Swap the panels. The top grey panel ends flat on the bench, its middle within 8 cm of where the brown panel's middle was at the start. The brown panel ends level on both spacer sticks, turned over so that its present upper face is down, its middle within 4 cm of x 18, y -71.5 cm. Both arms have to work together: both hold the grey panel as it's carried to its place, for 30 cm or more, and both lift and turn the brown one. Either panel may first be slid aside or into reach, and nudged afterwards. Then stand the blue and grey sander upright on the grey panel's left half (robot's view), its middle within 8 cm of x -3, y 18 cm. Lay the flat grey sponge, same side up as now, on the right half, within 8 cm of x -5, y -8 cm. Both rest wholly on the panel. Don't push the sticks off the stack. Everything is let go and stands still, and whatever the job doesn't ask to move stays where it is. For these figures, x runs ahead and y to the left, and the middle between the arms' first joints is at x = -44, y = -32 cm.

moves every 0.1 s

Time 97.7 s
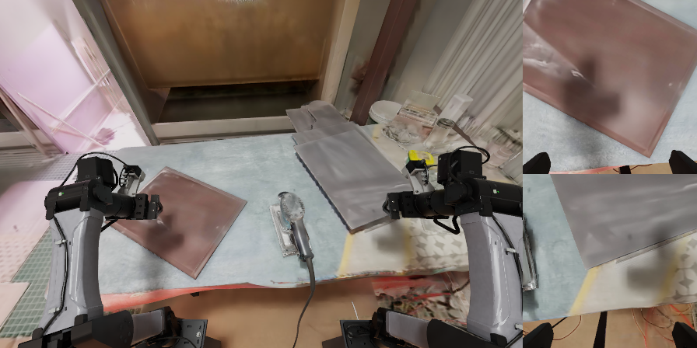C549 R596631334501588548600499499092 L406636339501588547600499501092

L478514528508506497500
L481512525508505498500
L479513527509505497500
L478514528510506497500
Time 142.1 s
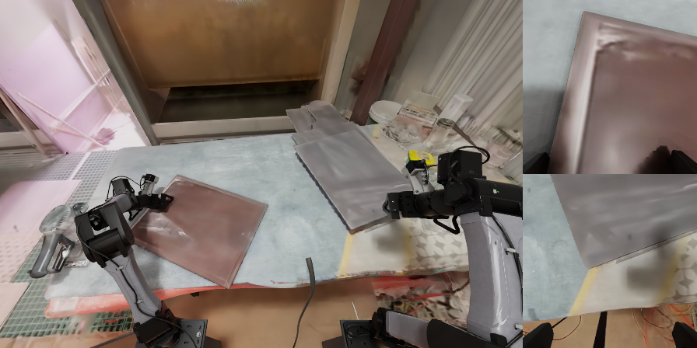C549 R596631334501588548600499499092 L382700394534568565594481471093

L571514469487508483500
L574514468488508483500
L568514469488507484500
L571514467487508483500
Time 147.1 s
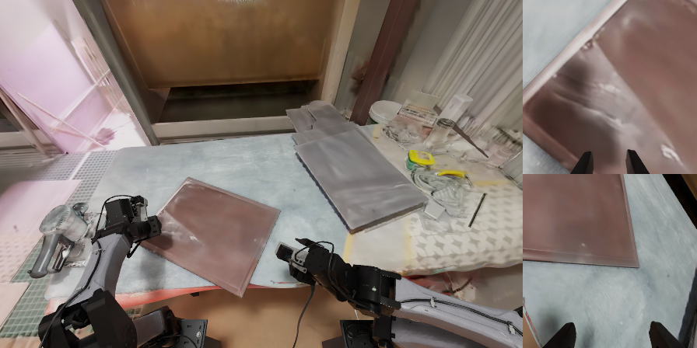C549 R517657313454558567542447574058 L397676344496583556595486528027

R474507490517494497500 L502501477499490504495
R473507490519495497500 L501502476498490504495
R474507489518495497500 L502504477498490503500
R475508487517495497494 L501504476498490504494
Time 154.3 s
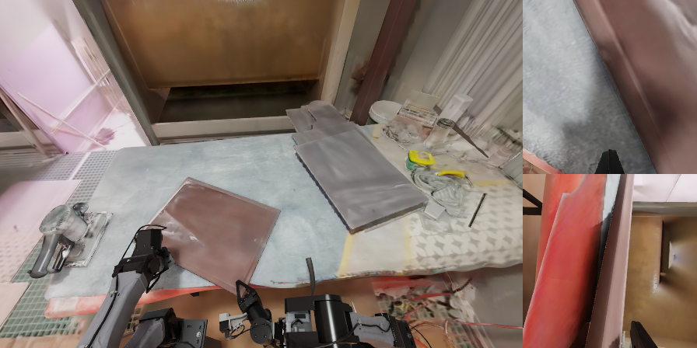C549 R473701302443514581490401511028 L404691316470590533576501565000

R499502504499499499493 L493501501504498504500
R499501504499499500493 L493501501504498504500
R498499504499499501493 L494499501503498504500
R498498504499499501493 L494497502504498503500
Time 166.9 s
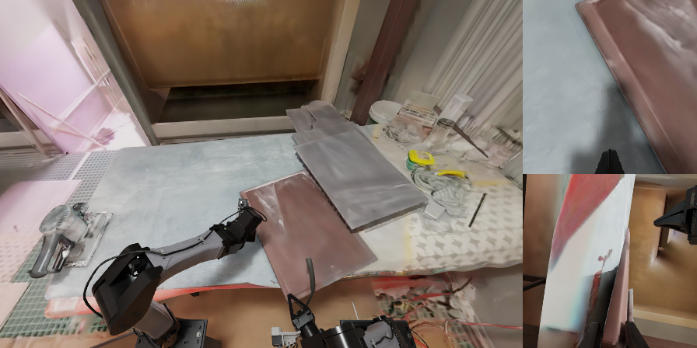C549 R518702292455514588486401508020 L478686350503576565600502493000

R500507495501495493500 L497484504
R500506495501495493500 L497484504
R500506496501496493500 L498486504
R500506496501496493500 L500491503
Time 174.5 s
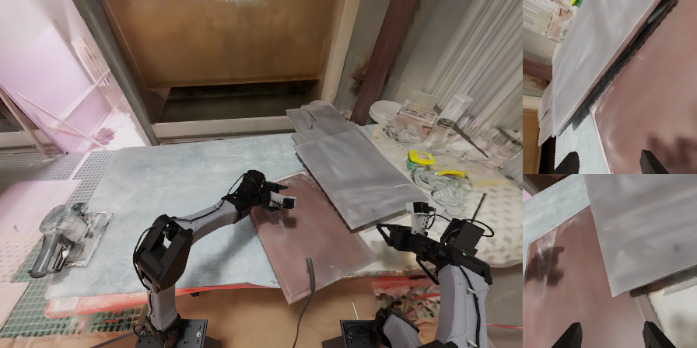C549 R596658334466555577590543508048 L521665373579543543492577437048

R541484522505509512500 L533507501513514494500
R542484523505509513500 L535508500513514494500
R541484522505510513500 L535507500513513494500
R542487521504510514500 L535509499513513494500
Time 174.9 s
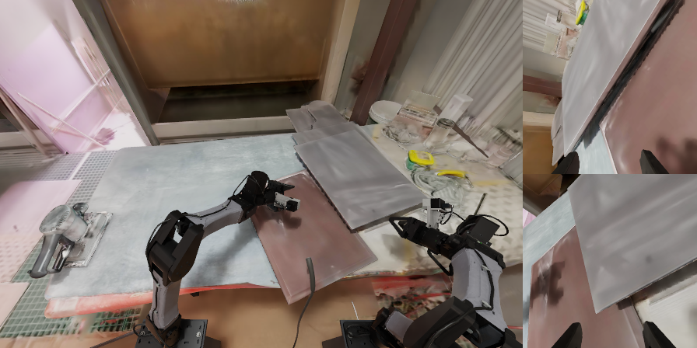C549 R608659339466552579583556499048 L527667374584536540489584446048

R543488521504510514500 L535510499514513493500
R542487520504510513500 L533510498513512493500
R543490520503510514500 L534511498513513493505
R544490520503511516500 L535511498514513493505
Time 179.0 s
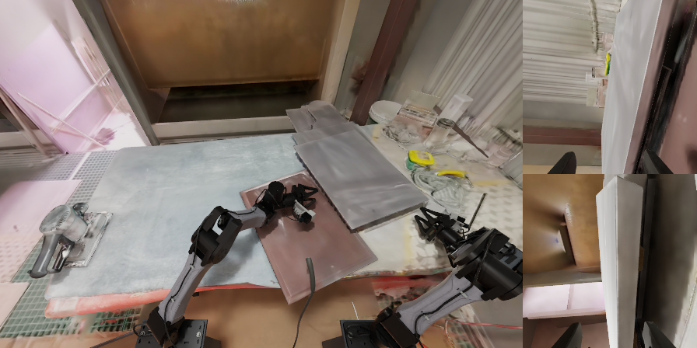C549 R649683361466512593501599487048 L551675377597507524497599485053

hold
hold
hold
hold
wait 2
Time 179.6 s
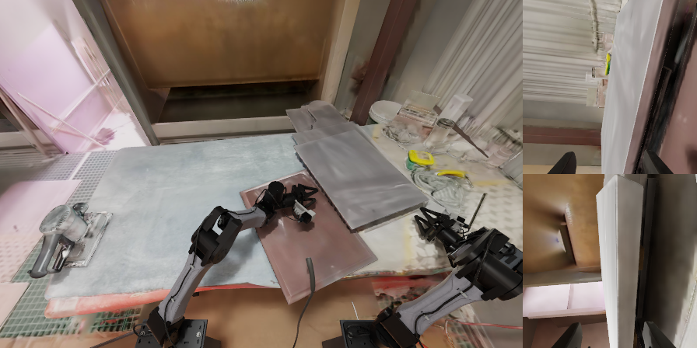C549 R649683361465512593501599487048 L551675377597507524497599484053

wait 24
R497504510501500500500
R494509520503500500500
R491512529
R487514535
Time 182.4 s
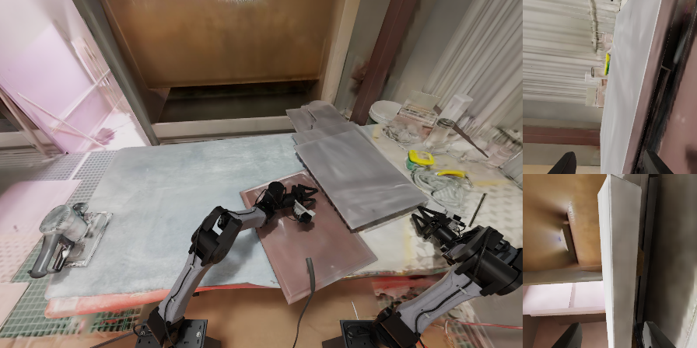C549 R647686365464510593500599489048 L551676377597507524497599484053

R488507538
R493501539502503497500
R498498538502504497500
R499498537502505497500
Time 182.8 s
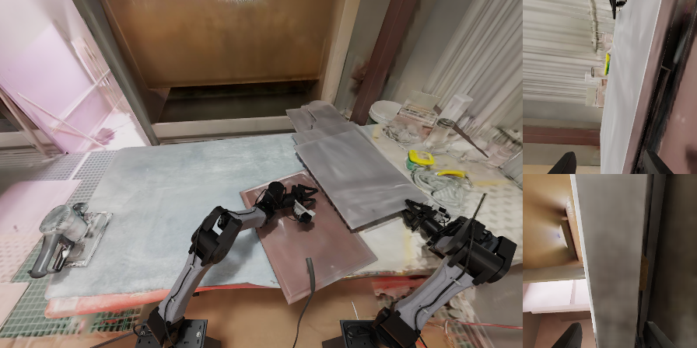C549 R642688374462510592500599490048 L551676377597507524497599484053

R502498528501505497460
R505498519501505498460
R508498512501505498473
R507498511500504499476
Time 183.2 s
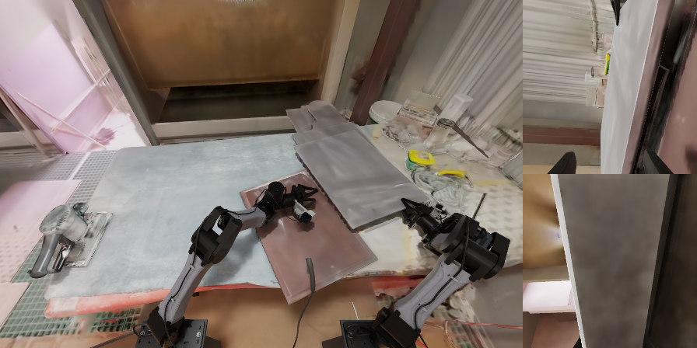C549 R641688377462509592502600491025 L551676377597507524497599484053

R507498511500504499476
R507498511500504499476
R505489511500505498490
R504479510501505497490
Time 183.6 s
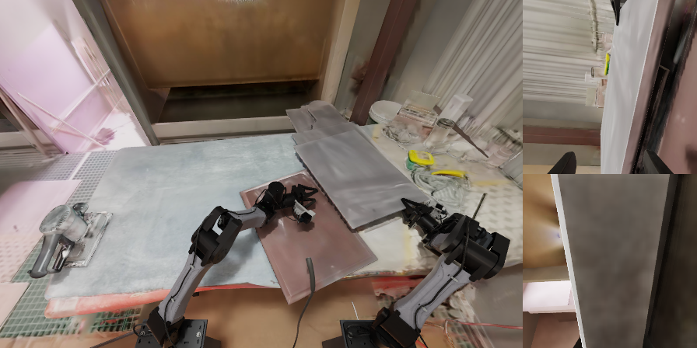C549 R641688377462509592502600491025 L551676377597507524497599484053

R501471509502506496490
R498463508502506495490
R495455506503507494490
R493448506504508493490
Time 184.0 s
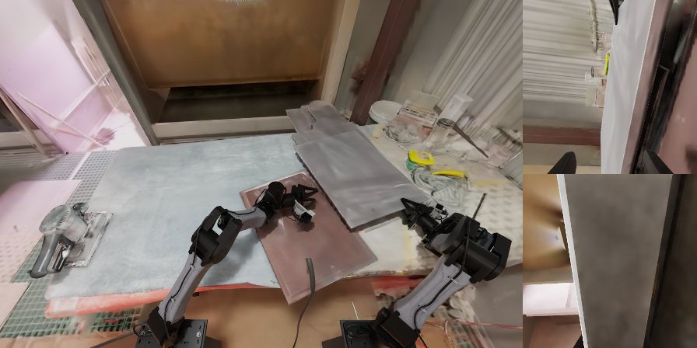C549 R640686376465511593503599490025 L551676377597507524497599484053

R491443507505508493490
R492439508507508492490
R492436508508508492490
R491435507509508492490
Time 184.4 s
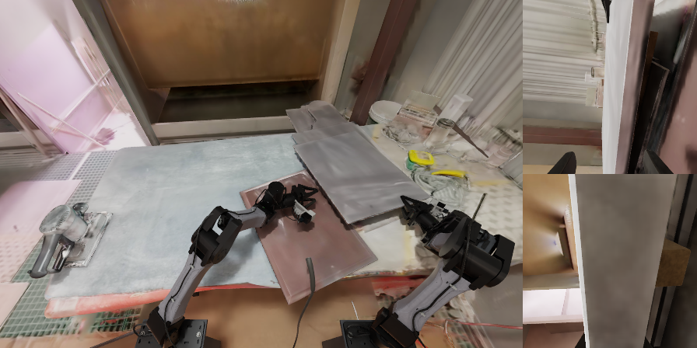C549 R636680375470513594506599488023 L551676377597507524497599484053

R493443508509507493490
R498447509509505493490
R502450510510504493490
R503451510510504493490
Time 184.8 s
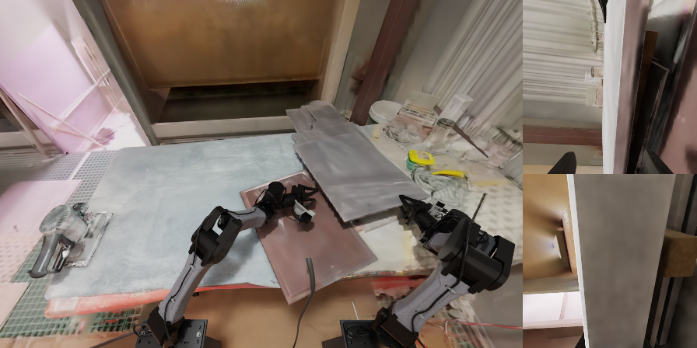C549 R634678375472514595506599487023 L551676377597507524497599484053

R503451510510504493490
R503451510510503494490
R502451510510503494490
R503451510510503493490
R503451510510504493490
R503451510510504494490
R503451510510504494490
R503451510510503493490
R503451510510503493490
R503451510510504493490
R503451510510504493490 L512505498501498499500
R503451510510504494490 L524510496503496499500
R503451510510503494490 L536514496504495498500
R502451510510503494490 L544514497505494497500
R503451510510503493490 L545507503506494496500
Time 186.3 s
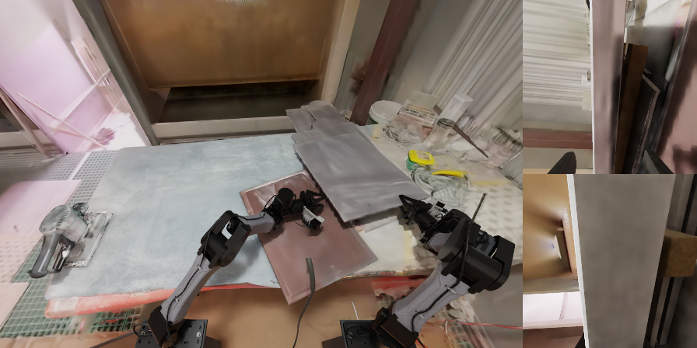C549 R634678375472514595506599487023 L561681373597507524497599485053

R503451510510504493490 L542499508506493496500
R503451510510504493490 L538494516505493496500
R503451510510503494490 L536498518502494498500
R503451510510503494490 L530505517500495500500
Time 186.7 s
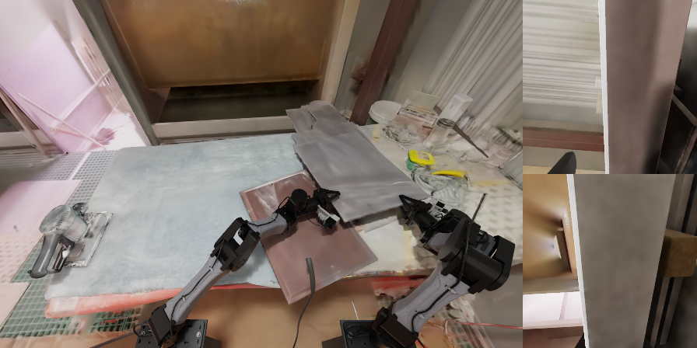C549 R634678375472514595506599487023 L574677376596498527504600492053

R503451510510504493490 L525514513498496503500
R503451510510504493490 L515517508496496504500
R502451510510503494490 L508516507496495504500
R501452509510502494490 L504517507496493504460
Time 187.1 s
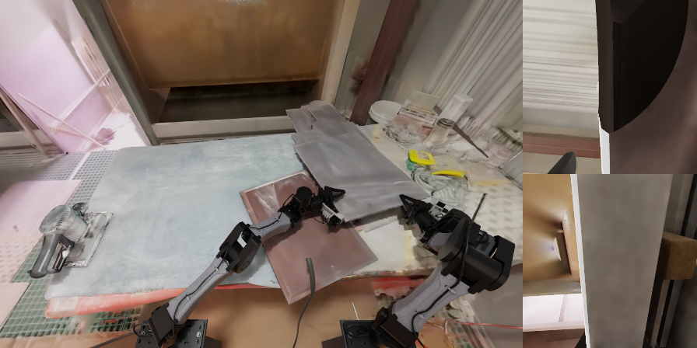C549 R635678375473514595506599487023 L578678376597498524504600491044

R501452509510502494490 L504516507497492504460
R501452509511502494490 L504510507499492502466
R500452509511502494490 L503504508501492501478
R500452509511502494490 L503503507501492501478
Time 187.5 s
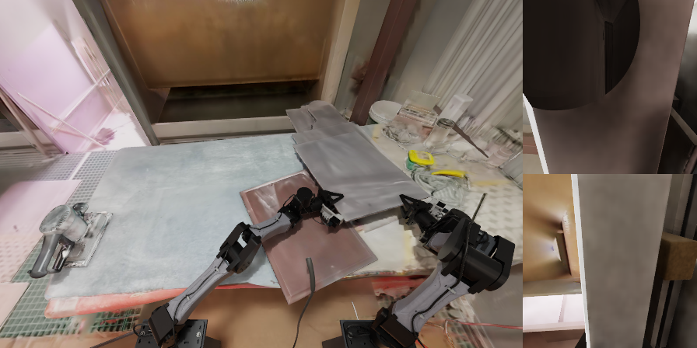C549 R635678375473515595506599487023 L578680376597501524502599489023

R500452509511502494490 L503504507501492501478
R500452509511502494490 L503504507501492501490
R500452509510502494490 L503504507501492501490
R499447507512500493490 L503491507504492499490
R498444505514499491490 L503479507507492497490
R496441502516497490490 L502468507510492495490
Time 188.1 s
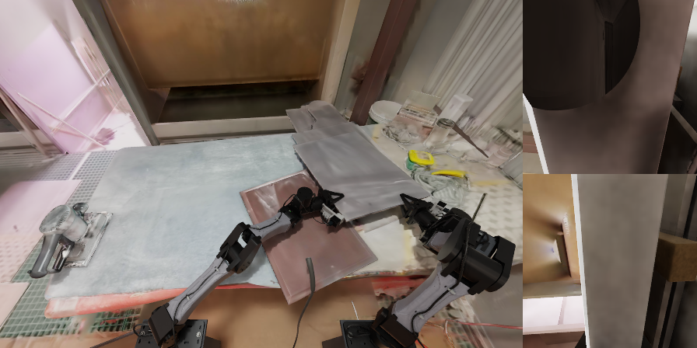C549 R635677376475515596506599486023 L578679376597500524503599488023

R494437500518495489490 L502456506513491493490
R493432498520494487490 L500444505517491491490
R491428497522492486490 L498433503520491489490
R490424495524491484490 L496421501523491487490
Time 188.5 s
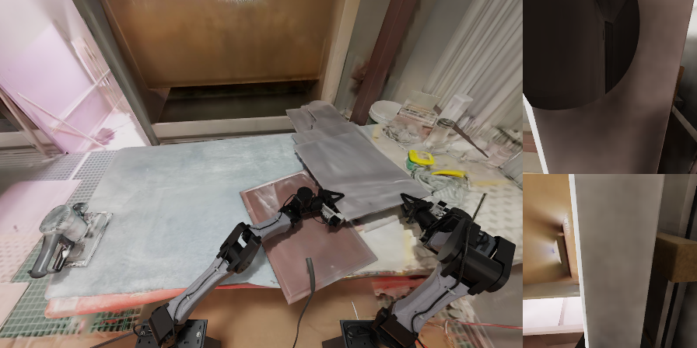C549 R635676376475514596506599487023 L578679376597500524503599488023

R488419493526490483490 L494410500526490485490
R487416492527488481490 L493398498529490483490
R486412490529487479490 L492388498532490482490
R485410489530486477490 L491379497534490480490
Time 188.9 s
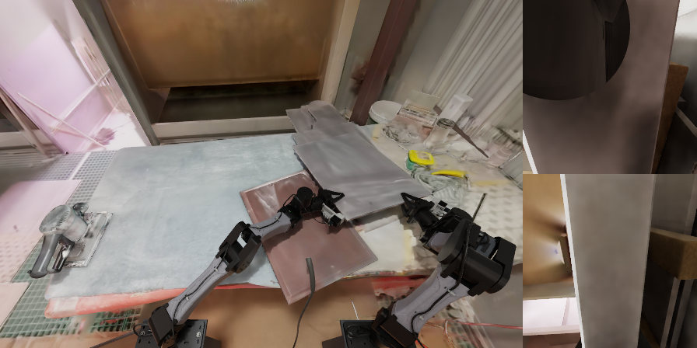C549 R635675375475513596504599488023 L578677376597500525503599488023

R483407488532485475490 L489369496536490478490
R481409489531485475490 L489371496536490478490
R481410489531485474490 L489372496536490478490
R481412488531485474490 L489373496536490479490
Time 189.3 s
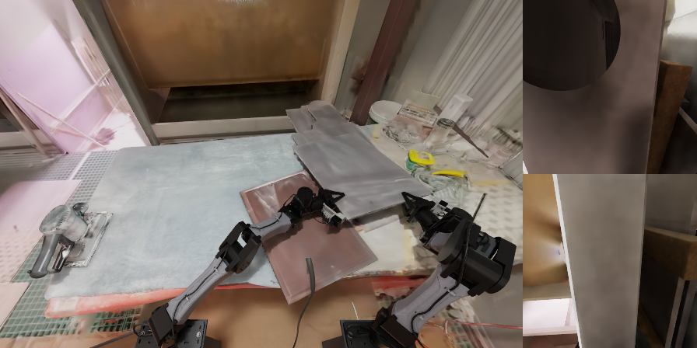C549 R635674375476512596503599488023 L578677376597499525504599488023

R481412488531485474490 L489374496536490479490
R481412489531484473490 L489373497536490479490
R481412489531484473490 L489374497536490479490
R481412489531485473490 L489374497536490479490
R481412489531484473490 L489373497536490479490
R481412489531484473490 L489373497536490479490
R481412489531484473490 L489374497536490479490
R481412489531484473490 L489374497536490479490
R481412489531484473490 L489374497536490479490
R481412489531484473490 L489374497536490479490
R481412489531484473490 L489373497536490479490
R481412489531485473490 L489375497535490479490
R481412489531484473490 L489374497535490479490
R481412489531484473490 L489375497535490479490
R481412489531484473490 L489374497535490479490
R481412489531485473490 L489374497535490479490
R481412489531484473490 L489375497535490479490
R481412489531484473490 L488375497535490479490
R481412489531484473490 L488375497535490479490
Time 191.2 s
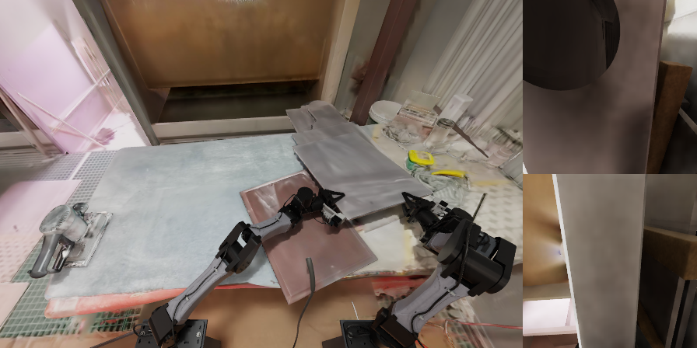C549 R635674375476512596502599489023 L578677375597499525504599488023

R481412489531485473490 L488375497535490479490
R480412490531485473490 L488375498535491479490
R480412490531485473490 L488375498535491479490
R481412490531485473490 L488375498536491479490
R481412489531485473490 L488375498536491479490
R481412489531485473490 L488375498535491479490
R480412490531485473490 L488375498535491479490
R480412490531485473490 L488375498535491479490
R480412490531485473490 L488375498535491479490
R481412489531485473490 L488375498535491479490
R481412489531485473490 L488376498535491479490
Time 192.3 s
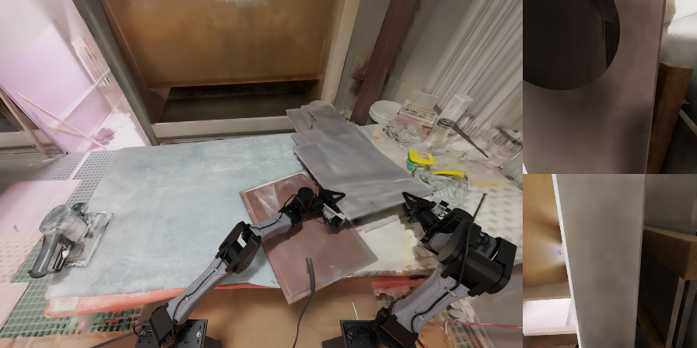C549 R636674375476511596502599489023 L579676375597500526504599488023

R481413489530485473490 L488377498535491479490
R480413490530485473490 L487378499535491479490
R480414490530485473490 L486378499535491479490
R481414490530485473490 L486378500535491479490
R481414490530485473490 L486379500535491479490
R481414490530485473490 L486378500536491479490
R481414490530485473490 L486379500535491479490
R481414490530485473490 L486379500535491479490
R481414490530485473490 L486378500535491479490
R481414490530485473490 L486378500535491479490
R481414490530485473490 L486379500535491479490
R481414490530485473490 L486379500535491479490
R481414490530485473490 L486379500535491479490
R480414490530485473490 L486379500535491479490
R481414490530485473490 L486379500535491479490
R481414490530485473490 L486379500535491479490
R481414490530485473490 L486378500535491479490
R481414490530485473490 L486379500536491479490
R480414490530485473490 L486379500535491479490
R481414490530485473490 L486378500535491479490
R480414490530485473490 L486379500535491479490
R480414490530485473490 L486379500535491479490
R480414490530485473490 L486379500535491479490
R480414490530485473490 L486379500536491479490
R481414490530485473490 L485379500535491479490
R481414490530485473490 L485379500535491479490
R480414490530485473490 L485379500535491479490
R481414490530485473490 L486379500535491479490
R481414490530485473490 L485379500535491479490
R480414490530485473490 L485379500535491479490
R480414490530485473490 L485379500536491479490
R480414490530485473490 L485379500535491479490
R480414490530485473490 L485379500535491479490
R480414490530485473490 L485379500535491479490
R480414490530485473490 L486379500535491479490
R481414490530485473490 L485379500536491479490
R480414490530485473490 L485379500535491479490
R480414490530485473490 L486379500535491479490
R480414490530485473490 L485379500535491479490
R480414490530485473490 L485379500535491479490
R480414490530485473490 L485379500535491479490
R480414490530485473490 L485379500536491479490
R480414490530485473490 L485379500535491479490
R480414490530485473490 L485379500535491479490
R480414490530485473490 L486379500536491479490
R480414490530485473490 L485379500535491479490
R480414490530485473490 L485379500535491479490
R480414490530485473490 L485379500535491479490
R480414490530485473490 L485379500536491479490
R480414490530485473490 L485379500536491479490
R480414490530485473490 L485379500535491479490
R480414490530485473490 L485379500535491479490
R480414490530485473490 L485379500535491479490
R480414490530485473490 L485379500535491479490
R480414490530485473490 L485379500535491479490
R480414490530485473490 L485379500535491479490
R480414490530485473490 L485379500536491479490
R480414490530485473490 L485379500536491479490
R480414490530485473490 L485379500535491479490
R480414490530485473490 L485379500535491479490
R480414490530485473490 L485379500535491479490
R480414490530485473490 L485379500536491479490
R480414490530485473490 L485379500536491479490
R480414490530485473490 L485379500536491479490
R480414490530485473490 L485379500536491479490
R480414490530485473490 L485379501535491479490
R480415490530485473490 L485379500536491479490
R480414490530485473490 L485379500536491479490
R480414490530485473490 L485379500535491479490
R480414490530485473490 L485379501536491479490
R480414490530485473490 L485379500536491479490
R480415490530485473490 L485379501536491479490
R480414490530485473490 L485379501536491479490
R480414490530485473490 L485379500536491479490
R480414490530485473490 L485379500536491479490
R480414490530485473490 L485379501536491479490
R480415490530485473490 L485379500535491479490
R480414490530485473490 L485379500535491479490
R480414490530485473490 L485379500536491479490
R480415490530485473490 L485379501536491479490
R480415490530485473490 L485379500536491479490
R480415490530485473490 L485379500535491479490
R480415490530485473490 L485379501535491479490
R480415490530485473490 L485380501535491479490
R480415490530485473490 L485379500536491479490
R480415490530485473490 L485379500536491479490
R480415490530485473490 L485379501536491479490
R480415490530485473490 L485379501536491479490
R480415490530485473490 L485379500536491479490
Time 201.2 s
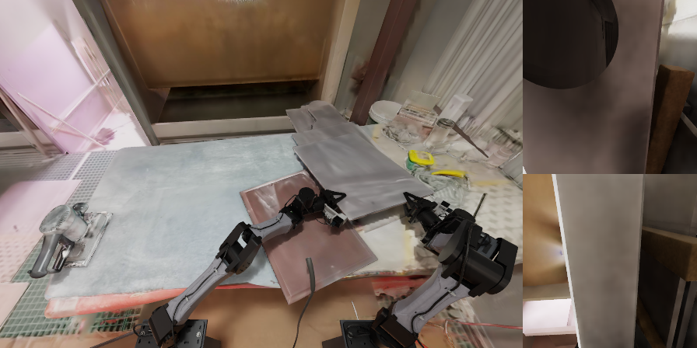C549 R636673375476511596502599489023 L579676375597500526504599488023

R480415490530485473490 L485379501536491479490
R480415490530485473490 L485379501536491479490
R480415490530485473490 L485379500536491479490
R480415490530485473490 L485379501536491479490
R480415490530485473490 L485379500535491479490
R480415490530485473490 L485379501536491479490
R480415490530485473490 L485379501536491479490
R480415490530485473490 L485379501536491479490
R480415490530485473490 L485380500535491479490
R480415490530485473490 L485379501536491479490
R480415490530485473490 L485379501536491479490
R480415490530485473490 L485379501536491479490
R480415490530485473490 L485379501536491479490
R480415490530485473490 L485379501536491479490
R480415490530485473490 L485379500536491479490
R480415490530485473490 L485379501536491479490
R480415490530485473490 L485379500536491479490
R480415490530485473490 L485379501536491479490
R482419492528486474490 L487388500533492480490
R484424493527488476490 L488395500531493482490
R486428495525489478490 L489403500529494483490
R489432496523491480490 L491411500526495484490
R491437498522492481490 L492419500524496485490
R493441499520493483490 L494426500522497486490
R495445501519494484490 L495434499520497488490
R497450502517496486490 L497442499517498489490
R497449502517496486490 L497442499517498489490
R497449502517496486490 L497441499517498489490
R497449502517496486490 L496441499517498489490
R497449502517496486490 L497441499517498489490
R497449502517496486490 L497441499517498489490
R497450502517496486490 L496441500517498489490
R497450502517496486490 L497441499518498489490
R497451502517496486490 L497441499517498489490
R497451502517496486490 L496441500517498489490
R497451502517496486490 L496441500517498489490
R497451502517496486490 L497441499518498489490
R497451502517496486490 L497441499518498489490
R497452502516496487490 L497441499518498489490
R497453502516496487490 L497442499518498489490
R497454502516496487490 L497442499518498489490
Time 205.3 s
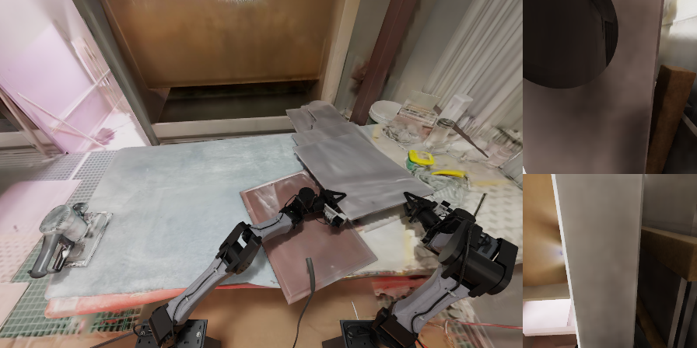C549 R636673375476511597502599489023 L579676375597499526504599488023

R497454502516496487490 L497442499518498489490
R497454502516496487490 L497442499518498489490
R497454502516496487490 L497442499518498489490
R497454502516496487490 L497442500518498489490
R497454502516496487490 L497442499518498489490
R497454502516496487490 L497442499518498489490
R497454502516496487490 L497442500518498489490
R497454502516496487490 L497442500518498489490
R497454502516496487490 L497442499518498489490
R497454502516496487490 L497442499518498489490
R497454502516496487490 L497442500518498489490
R497454502516496487490 L497442500518498489490
R497454502516496487490 L497442499518498489490
R497454502516496487490 L497442499518498489490
R497454502516496487490 L497442500518498489490
R497454502516496487490 L497442500518498489490
R497454502516496487490 L497442500518498489490
R497454502516496487490 L497442499518498489490
R497454502516496487490 L497442500518498489490
R497454502516496487490 L497442499518498489490
R497454502516496487490 L497442499518498489490
R497454502516496487490 L497442500518498489490
R497454502516496487490 L497442500518498489490
R497454502516496487490 L497442500518498489490
R497454502516496487490 L496442500518498489490
R497454502516496487490 L497442500518498489490
R497454502516496487490 L497445499517498490490
R497454502516496487490 L497448500516498490490
R497454502516496487490 L497451500515498491490
R497454502516496487490 L497452500515498491490
R497454502516496487490 L497452499515499491490
R497454502516496487490 L497452500515498491490
R497454502516496487490 L497452500515498491490
R497454502516496487490 L497452500515498491490
R497454502516496487490 L497452500515498491490
R497454502516496487490 L497452500515498491490
R497454502516496487490 L497452500515498491490
R497454502516496487490 L497452500515498491490
R497454502516496487490 L497452500515498491490
R497454502516496487490 L497452500515498491490
R497454502516496487490 L497452500515498491490
R497455502516496487490 L497452500515498491490
R497454502516496487490 L497452500515498491490
R497454502516496487490 L497452500515498491490
R497454502516496487490 L497452500515498491490
R497454502516496487490 L497452500515498491490
R497454502516496487490 L497452500515498491490
R497454502516496487490 L497452500515498491490
R497455502516496487490 L497452499515498491490
R497455502516496487490 L497452500515498491490
R497455502516496487490 L497452500515498491490
R497455502516496487490 L497452500515498491490
R497455502516496487490 L497452500515498491490
R497454502516496487490 L497452499515499491490
R497455502516496487490 L497452500515498491490
R497455502516496487490 L497452500515498491490
R497455502516496487490 L497452500515498491490
R497454502516496487490 L497452500515498491490
R496448501519495485490 L495442500517498489490
R495442500522495483490 L493432500520499488490
R495436500524494481490 L491422501522499487490
R494429499526494480490 L489413501524499485490
R494423498527493478490 L487403500525499484490
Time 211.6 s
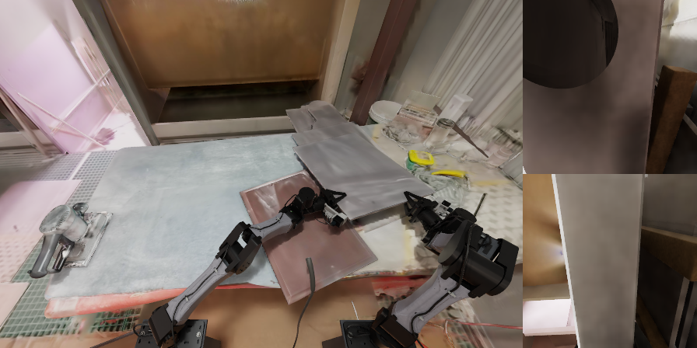C549 R636672375476510597502599490024 L579675375597499526504599487023

R493416497528493477490 L485393499527499484490
R493411496528493477490 L484386497528499484490
R492407495528493477490 L483380495529499484490
R491405494527493476490 L482376491531499484490
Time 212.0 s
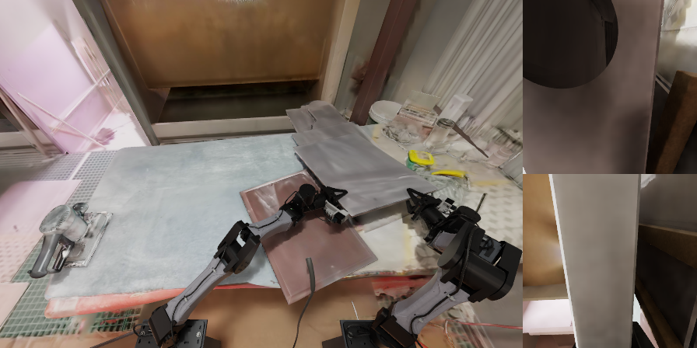C549 R636666374477508597501600492026 L579669374597500526505598483023

R490404493527493476490 L480374489532499484490
R489404492526492475490 L479373487532498485490
R488404492525492476490 L478373486531498485490
R490414493525493475490 L479384488532498485490
